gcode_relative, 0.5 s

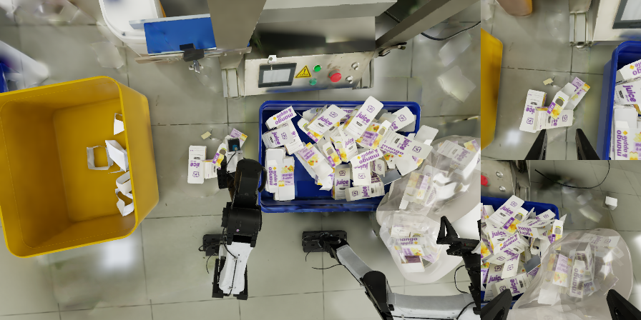R 218 -459 415, 75 -18 -64, -6 -98 20, 95. L 400 203 327, 49 15 -86, 13 -99 -10, 30. Camera 476 221 1063, -11 -6 -99, 0 -100 6

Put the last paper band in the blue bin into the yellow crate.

T2 G91 G1 X1.0 Y-60.2 Z-14.4 A-3.3 B2.0 C-2.1 S34.0
